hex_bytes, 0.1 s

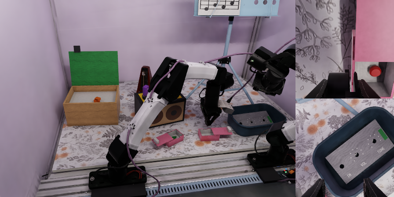R 461 454 815, 16 75 64, 90 15 -40, 33. L 275 622 835, 4 100 3, 7 3 -100, 24. Camera 688, 0 52 85, 100 -1 0

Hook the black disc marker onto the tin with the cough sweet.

800800800800800800A35800800800813812802CEC
